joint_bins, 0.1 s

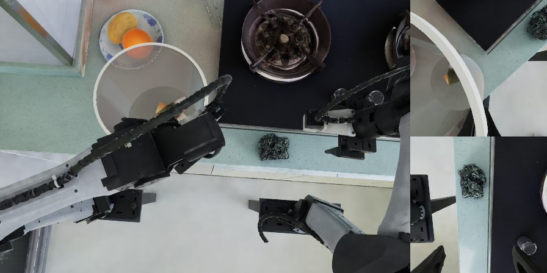R joints -17 77 70 -89 -16 -108, 193 -272 168, -1 29 -96, 100 0 -1, 80. L joints -63 74 71 -68 -15 -14, 162 38 191, 37 -15 -92, -70 -70 -17, 12. Camera 49 -9 816, 18 1 -98, 7 -100 0

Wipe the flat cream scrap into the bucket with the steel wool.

128 128 128 128 128 128 219 128 127 125 131 128 128 0
